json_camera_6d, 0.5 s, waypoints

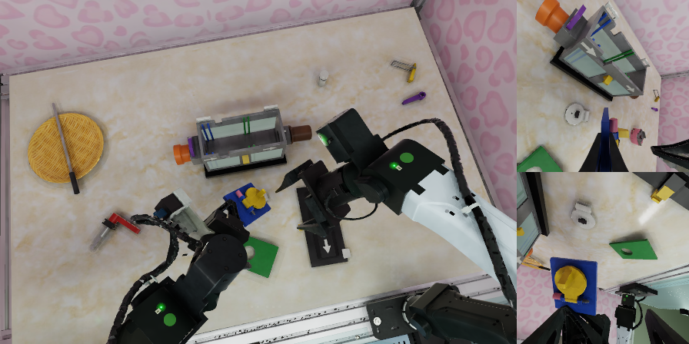R 63 65 614, -60 37 71, 51 86 -1, 75. L -53 64 615, 17 -62 77, 58 -57 -59, 7. Camera 767, 0 -28 -96
{"right": {"position": [0.063, 0.065, 0.614], "rotation": [0.615, -0.354, 0.704, 0.510, 0.860, -0.013], "gripper": 0.075}, "left": {"position": [-0.053, 0.064, 0.615], "rotation": [-0.798, -0.545, -0.258, 0.577, -0.568, -0.586], "gripper": 0.007}}

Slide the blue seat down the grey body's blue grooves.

{"right": {"position": [0.068, 0.057, 0.609], "rotation": [0.629, -0.373, 0.682, 0.491, 0.871, 0.023], "gripper": 0.074}, "left": {"position": [-0.070, 0.010, 0.573], "rotation": [-0.610, -0.733, -0.301, 0.781, -0.492, -0.384], "gripper": 0.000}}
